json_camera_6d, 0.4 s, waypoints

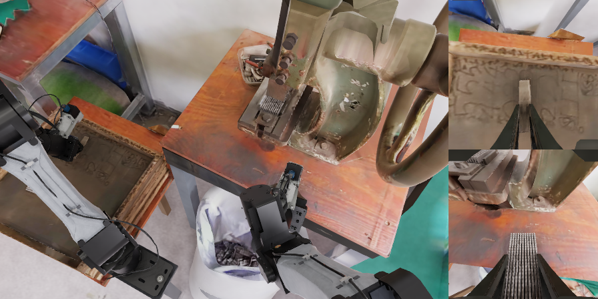R 140 96 729, 34 -40 85, 92 31 -22, 45. L -431 -7 940, 18 5 98, 94 30 -19, 16. Camera 726, 0 -49 -87
{"right": {"position": [0.140, 0.096, 0.729], "rotation": [0.174, -0.862, -0.477, 0.923, 0.311, -0.225], "gripper": 0.045}, "left": {"position": [-0.431, -0.007, 0.940], "rotation": [0.303, -0.953, -0.003, 0.935, 0.298, -0.190], "gripper": 0.016}}

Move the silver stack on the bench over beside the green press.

{"right": {"position": [0.103, 0.060, 0.742], "rotation": [0.218, -0.817, -0.533, 0.896, 0.385, -0.223], "gripper": 0.035}, "left": {"position": [-0.423, -0.013, 0.967], "rotation": [0.374, -0.926, -0.051, 0.900, 0.376, -0.221], "gripper": 0.001}}
